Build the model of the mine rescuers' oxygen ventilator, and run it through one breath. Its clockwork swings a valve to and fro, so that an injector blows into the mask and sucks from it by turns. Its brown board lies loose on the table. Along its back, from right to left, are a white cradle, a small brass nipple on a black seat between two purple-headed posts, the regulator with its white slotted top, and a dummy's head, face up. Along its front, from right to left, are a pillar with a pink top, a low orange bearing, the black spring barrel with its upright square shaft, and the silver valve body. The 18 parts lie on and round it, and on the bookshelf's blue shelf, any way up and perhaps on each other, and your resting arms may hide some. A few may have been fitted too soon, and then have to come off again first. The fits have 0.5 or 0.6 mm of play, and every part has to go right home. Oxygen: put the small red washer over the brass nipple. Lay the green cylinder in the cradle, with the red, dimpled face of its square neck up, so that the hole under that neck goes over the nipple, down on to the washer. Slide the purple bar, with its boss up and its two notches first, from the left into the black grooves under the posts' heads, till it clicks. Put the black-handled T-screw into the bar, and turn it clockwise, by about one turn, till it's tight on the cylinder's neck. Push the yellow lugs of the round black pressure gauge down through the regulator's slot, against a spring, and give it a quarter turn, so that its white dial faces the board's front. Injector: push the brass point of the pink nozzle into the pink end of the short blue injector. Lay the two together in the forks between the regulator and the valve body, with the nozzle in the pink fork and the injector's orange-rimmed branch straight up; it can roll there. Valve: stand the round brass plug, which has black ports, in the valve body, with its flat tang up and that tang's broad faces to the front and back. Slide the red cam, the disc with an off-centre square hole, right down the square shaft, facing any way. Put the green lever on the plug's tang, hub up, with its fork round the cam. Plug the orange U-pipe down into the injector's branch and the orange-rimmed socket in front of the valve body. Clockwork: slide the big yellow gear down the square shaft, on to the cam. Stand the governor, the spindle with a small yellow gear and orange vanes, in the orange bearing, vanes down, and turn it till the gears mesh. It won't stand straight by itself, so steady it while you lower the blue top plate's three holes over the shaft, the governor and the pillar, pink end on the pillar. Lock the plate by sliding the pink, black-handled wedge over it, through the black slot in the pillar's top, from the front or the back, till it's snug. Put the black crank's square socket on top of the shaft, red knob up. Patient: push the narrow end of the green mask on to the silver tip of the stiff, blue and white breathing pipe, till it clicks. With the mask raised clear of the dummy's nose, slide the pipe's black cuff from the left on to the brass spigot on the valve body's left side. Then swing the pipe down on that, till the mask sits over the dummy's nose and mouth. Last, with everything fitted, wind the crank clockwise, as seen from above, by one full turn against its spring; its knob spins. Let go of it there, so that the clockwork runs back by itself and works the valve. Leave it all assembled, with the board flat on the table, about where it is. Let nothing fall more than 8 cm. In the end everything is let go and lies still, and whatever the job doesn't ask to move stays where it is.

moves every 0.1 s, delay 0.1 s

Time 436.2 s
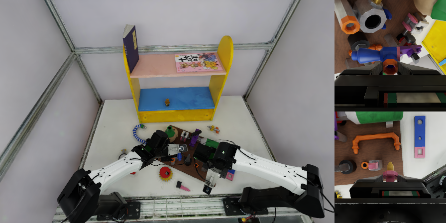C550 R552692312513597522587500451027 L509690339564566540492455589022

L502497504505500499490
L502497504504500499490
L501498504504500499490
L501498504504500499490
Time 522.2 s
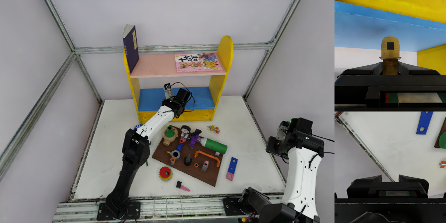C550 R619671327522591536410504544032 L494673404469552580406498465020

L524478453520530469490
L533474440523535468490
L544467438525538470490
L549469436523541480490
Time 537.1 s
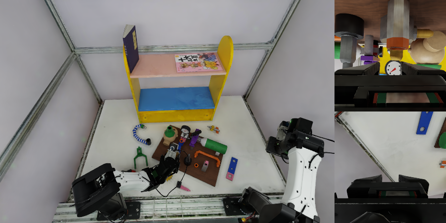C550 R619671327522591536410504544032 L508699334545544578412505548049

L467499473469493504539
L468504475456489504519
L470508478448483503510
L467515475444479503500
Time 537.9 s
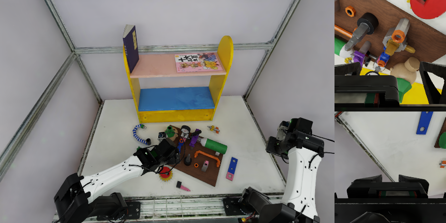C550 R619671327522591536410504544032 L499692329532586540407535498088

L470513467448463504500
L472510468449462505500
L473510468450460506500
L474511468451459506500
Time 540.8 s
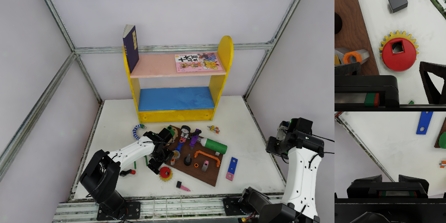C550 R619671327522591536410504544032 L492707321523597490435507424088

L499500499
hold
L495492493495501502500
L490484487491503504500
L490484487491503504500
L487490483490503505500
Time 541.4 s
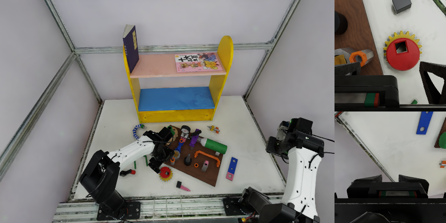C550 R619671327522591536410504544032 L494704322525597492435510425088

L484498480489502507500
L484500480490501507500
L485500482490501506500
L486500483491501506500
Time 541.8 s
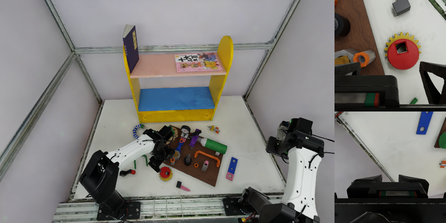C550 R619671327522591536410504544032 L494703322524597490434509425088

L486500483491501506500
L486500483491501506500
L486500483491501506500
L486500483491501506500
L487499484492501505500
L489499487493501505500
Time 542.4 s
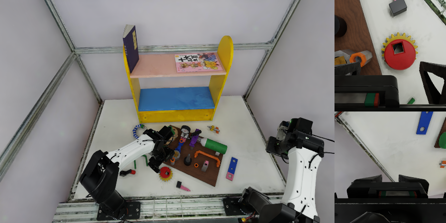C550 R619671327522591536410504544032 L493704320522597487434505426088

L491499490494500504500
L493499492495500503500
L493499493496500503500
L494499493496500502500
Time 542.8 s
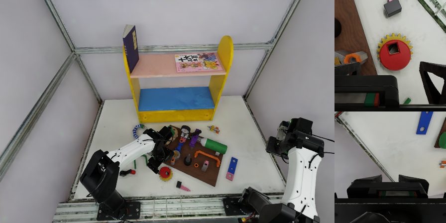C550 R619671327522591536410504544032 L492704319521597486433504426088

L494499493496500502500
L494499493496500503500
L494499493497500503500
L493499493497500503500
L494499494497500503500
L494499493497500503500
L494499494497500503500
L494499494497500503500
L493499494497500503500
L494503493497500503500
L495506492497500503500
L495509492497499503500
L495512491496499503500
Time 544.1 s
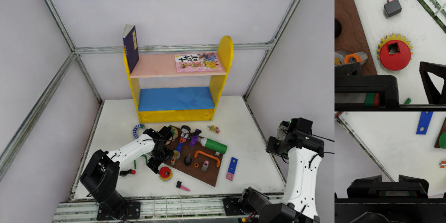C550 R619671327522591536410504544032 L492704319522597486433504426088

L495514490496499503500
L495515490496499503500
L496513490496499503500
L495510491496499503500
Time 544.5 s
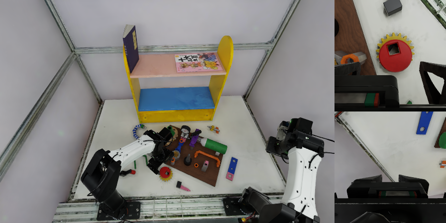C550 R619671327522591536410504544032 L492707319522597485433504426088

L495507491496499503500
L495505490496499503500
L494505490496499503500
L494505490496499503500
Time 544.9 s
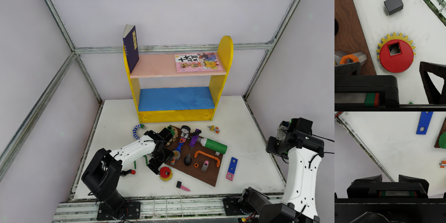C550 R619671327522591536410504544032 L492707319522597486433504426088

L494505490496499503500
L494505490496499503500
L494505490496499503500
L495504491497499503500
L497502493497499502500
L497500495
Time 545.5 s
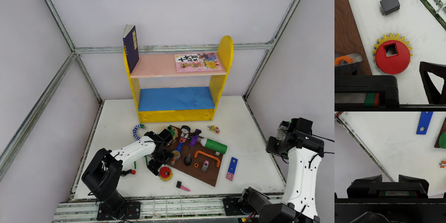C550 R619671327522591536410504544032 L492708318520597484433502426088

L497500496
L497500497
L497500497
L497500497
L497500497
L497500497
L497500497
L498499498
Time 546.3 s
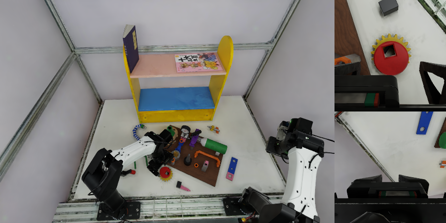C550 R619671327522591536410504544032 L491709317520597483433500425088

hold
hold
hold
hold
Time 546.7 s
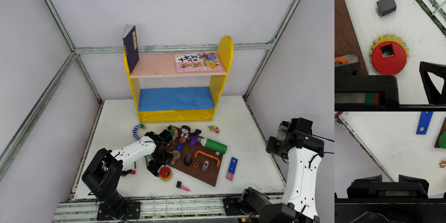C550 R619671327522591536410504544032 L491709317519596482434499425088

L501502500
L502505499501499500500
L502508499
L503511499
L504511501
L504510502
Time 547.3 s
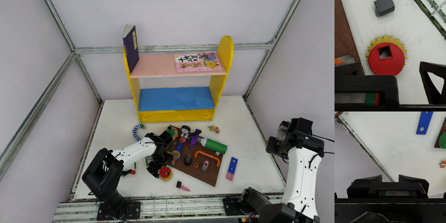C550 R619671327522591536410504544032 L491711316519596481434498425088

L504510502
L504510502
L504511502
L504511502
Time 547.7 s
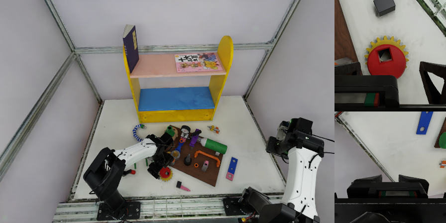C550 R619671327522591536410504544032 L491713315519596482434498424088

L504511501
L504508502
L504505502
L503503503
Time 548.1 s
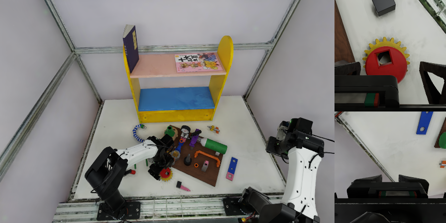C550 R619671327522591536410504544032 L492715315519597482435498424088

L502503503
L501503502
L501503502
L501503502
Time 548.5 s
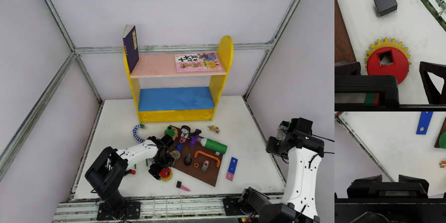C550 R619671327522591536410504544032 L492716315519597482435499424088

L501502502
L501502502
L501502502
L501502502
L501502502
L501502502
L500502501
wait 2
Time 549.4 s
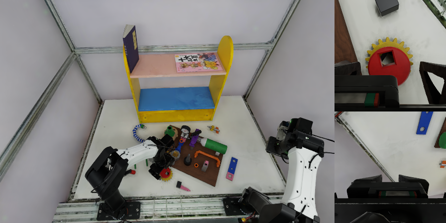C550 R619671327522591536410504544032 L493716315520597483435500424088

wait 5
L501501500501501500500
L502502500
L501502500501501501461
L501501501501501501461
L500501501501500501478
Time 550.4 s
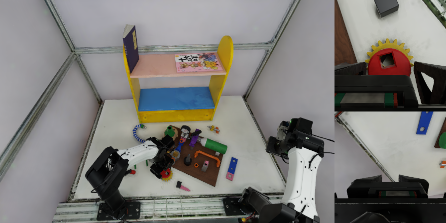C550 R619671327522591536410504544032 L493716315520597483434500425059

L499500501501500501490
L499500501501500501489
L499500501501500501489
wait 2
L499500501500500500490
L499500500
hold
L498500499499500500490
L498494499
L498488499
L499475499
L499461499
L501464501
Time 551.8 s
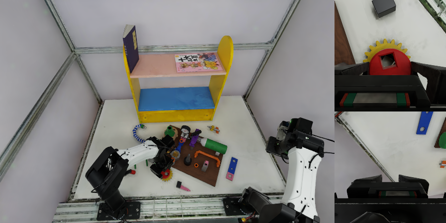C550 R619671327522591536410504544032 L493714315518597481434498425060

L500473500
L497485497
L498490498
L500490500
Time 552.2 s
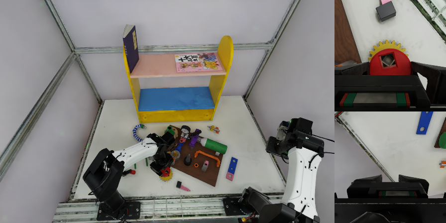C550 R619671327522591536410504544032 L493709315518597481434498425060

L501490501
L501490501
L501490501
L502490502
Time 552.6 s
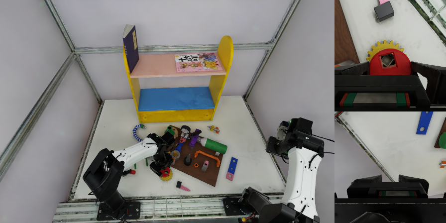C550 R619671327522591536410504544032 L492709314518597481434497425060

L502490502
L502490502
L502490502
L502490503
L503490503
L503491503
L503491503
L503491502
L502491502
L502491503
L502491502
L502491502
L502491502
L503491503
L502491502
L502492502
L502493502
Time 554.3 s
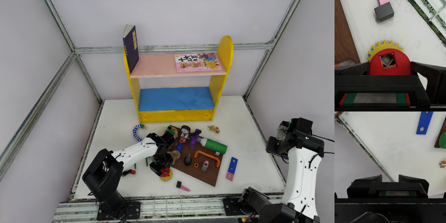C550 R619671327522591536410504544032 L492708314518597481434498425060

L502494502
L502494502
L507480505
L513466508
L530450518502499499490
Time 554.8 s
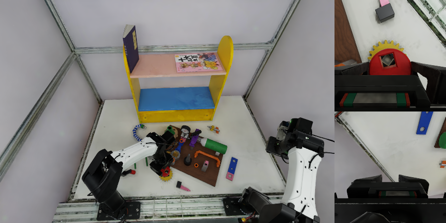C550 R619671327522591536410504544032 L494704316520597483434500425060

L540445522500498501490
L550451525497496503490
L552461525495494505490
L544488521494495506490
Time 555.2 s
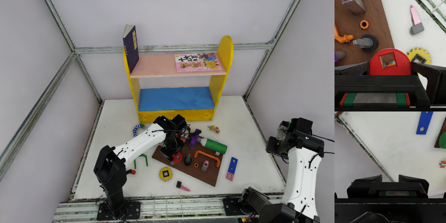C550 R619671327522591536410504544032 L513683328525596489434509425060

L537511516494496507490
L517528506493496508490
L506532501495497507490
L499522499497497504490
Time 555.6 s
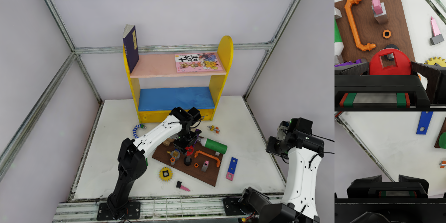C550 R619671327522591536410504544032 L523686332522597485435503424060

L499514500499498502490
L501508502
L502506502
L502505502
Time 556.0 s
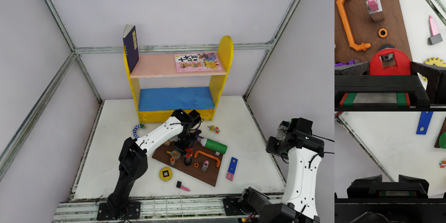C550 R619671327522591536410504544032 L522689332520597485436501423060

L501505502
L501505502
L501505501
L501505501
L501505501
L501505502
L501505502
L500504501
L500504501
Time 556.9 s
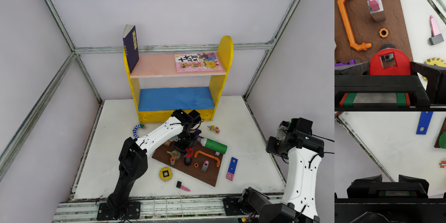C550 R619671327522591536410504544032 L522689332520597485436501423060

L500504501
L500504501
L501504501
L501504500
L500504500
L500504501
L500504501
L501503501
L501503501
L501503501
L500503501
L500503501
L500503501
L500503500
L500503500
L500503500
L500507500
L501512500
L501515500
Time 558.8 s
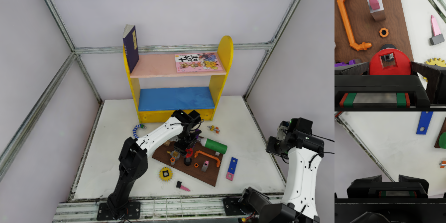C550 R619671327522591536410504544032 L522691332520597485436501423060

L502514501501500500490
L503514502
L503513502
L503509501
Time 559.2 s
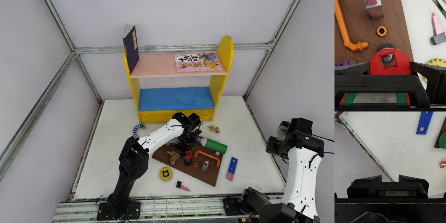C550 R619671327522591536410504544032 L522695332519597484436500423060

L503508501501501500490
L503508501
L502509501
L501512500
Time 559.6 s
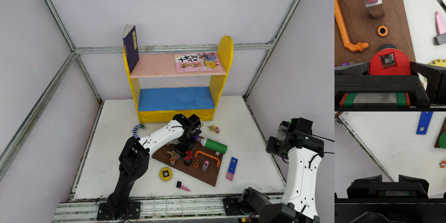C550 R619671327522591536410504544032 L522697332519597485436501423060

L501513500
L501513500
L502510501
L502507501
